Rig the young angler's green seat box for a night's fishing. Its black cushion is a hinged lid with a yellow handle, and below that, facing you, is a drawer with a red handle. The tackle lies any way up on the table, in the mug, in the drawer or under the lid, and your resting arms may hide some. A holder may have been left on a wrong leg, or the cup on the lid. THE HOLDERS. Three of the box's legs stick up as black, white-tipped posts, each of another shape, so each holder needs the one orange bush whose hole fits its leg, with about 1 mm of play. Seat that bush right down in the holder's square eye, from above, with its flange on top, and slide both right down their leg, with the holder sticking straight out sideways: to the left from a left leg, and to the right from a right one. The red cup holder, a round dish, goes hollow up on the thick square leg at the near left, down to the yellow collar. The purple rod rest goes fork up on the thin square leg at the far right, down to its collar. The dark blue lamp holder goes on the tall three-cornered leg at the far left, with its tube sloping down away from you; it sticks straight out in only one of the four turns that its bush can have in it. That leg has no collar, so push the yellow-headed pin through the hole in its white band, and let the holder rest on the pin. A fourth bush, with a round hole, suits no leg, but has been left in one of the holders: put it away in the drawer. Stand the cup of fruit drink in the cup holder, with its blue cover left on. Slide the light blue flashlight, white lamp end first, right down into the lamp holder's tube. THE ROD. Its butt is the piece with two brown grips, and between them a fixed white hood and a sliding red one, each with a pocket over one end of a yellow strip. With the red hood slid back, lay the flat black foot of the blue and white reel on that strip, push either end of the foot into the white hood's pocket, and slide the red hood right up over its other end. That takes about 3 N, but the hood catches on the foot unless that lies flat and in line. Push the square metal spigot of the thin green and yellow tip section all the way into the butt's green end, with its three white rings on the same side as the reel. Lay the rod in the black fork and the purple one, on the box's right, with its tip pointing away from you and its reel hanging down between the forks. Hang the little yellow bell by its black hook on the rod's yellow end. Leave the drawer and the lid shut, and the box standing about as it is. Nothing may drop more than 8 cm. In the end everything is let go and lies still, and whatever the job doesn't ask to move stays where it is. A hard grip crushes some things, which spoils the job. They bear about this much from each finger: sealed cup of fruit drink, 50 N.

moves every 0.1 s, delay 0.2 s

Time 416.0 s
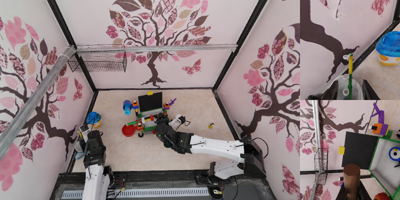C550 R518657352486524596524595480019 L402683329423536554563529572037

R506478502504503511490
R506478501504503511490
R506478501504502510490
R506481501503502509490
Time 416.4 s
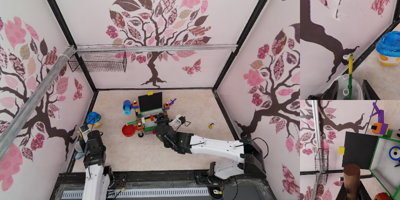C550 R518657352486524596522595480019 L402683329423536554563529572037

R505487502502502506490
R502495501501502503490
hold
hold
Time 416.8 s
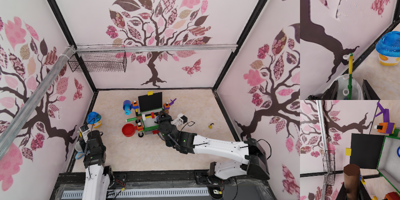C550 R520652353485520597514597482019 L402683329423536554563529572037

hold
hold
hold
hold
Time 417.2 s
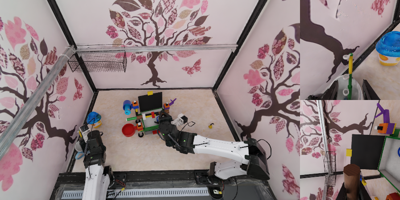C550 R520652353486519597513598482019 L402683329423536554563529572037

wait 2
L492504505
L485507510499499501500
L485507511
L487506512
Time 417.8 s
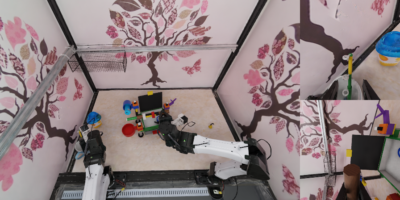C550 R520652353487519597513598482019 L401683330423536553563529572037

L490501512502502502500
L490500512502502503500
L491501511502502503500
L492501509502502502500
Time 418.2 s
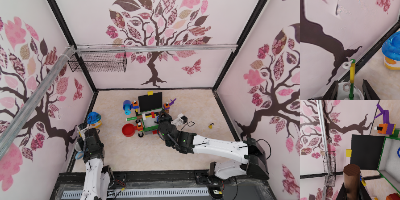C550 R520652353487519597513598482019 L396686333422537550561530573037

L493499507502502502500
L493499507502502502500
L493500507
L494501506
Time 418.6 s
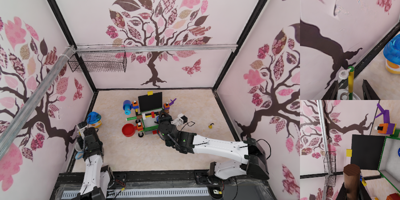C550 R520652353487519597513598483019 L394687335421536550561531573037

L497501504
L499500502
hold
hold
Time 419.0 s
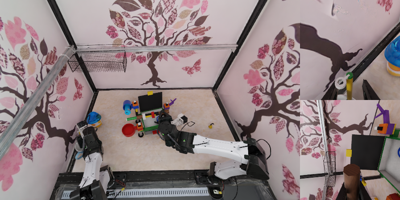C550 R520652353487519597513598482019 L392688337421536550561531573037

hold
hold
L500499500500500501463
L500498501500500501463
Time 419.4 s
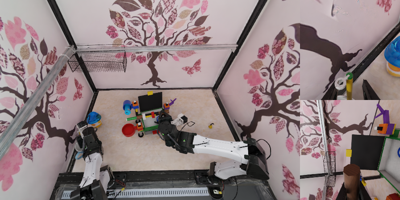C550 R520652353487519597513598482019 L392688337422536551561531573037

L500499500500500501485
L500499500500500500494
L500499500500500500494
L500499500500500500494
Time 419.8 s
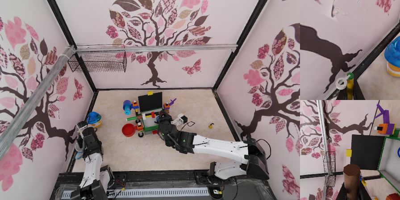C550 R520652353487519597513598482019 L392688337422535551561531572007

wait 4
L500485501501500500494
L500469501503500501494
L500460501503500501494
L500459500
L501468498
L501473496496500498494
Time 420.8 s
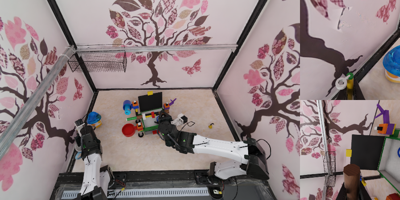C550 R520652353487519597513598482019 L392678337421531553561529574007

L501472496496499498494
L501469496496500499494
L500471497495499498494
L500473498494499498494
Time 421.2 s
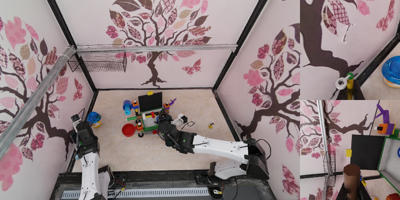C550 R520652353487519597513598482019 L392667337421530553561529574007

L500475498497497491494
L500477498499495485494
L502485497502493479494
L505494496504492475494
